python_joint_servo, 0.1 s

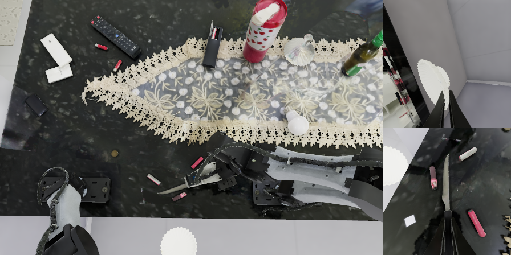R joints 66 68 20 -13 -22 -40, 39 -65 16, -17 55 -82, 93 36 5, 12. L joints -140 128 81 -58 -34 -32, -197 22 -24, 53 -29 -80, -75 29 -60, 10. Camera -73 -24 886, 29 0 -96, 1 -100 1
right.servo_j([1.152, 1.193, 0.349, -0.232, -0.385, -0.700])
right.gripper.move(0.012)
left.servo_j([-2.450, 2.242, 1.408, -1.009, -0.593, -0.565])
left.gripper.move(0.010)

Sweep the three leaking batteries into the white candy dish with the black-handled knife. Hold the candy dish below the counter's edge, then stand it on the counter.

right.servo_j([1.155, 1.232, 0.401, -0.289, -0.371, -0.714])
right.gripper.move(0.000)
left.servo_j([-2.422, 2.287, 1.434, -0.975, -0.650, -0.515])
left.gripper.move(0.000)
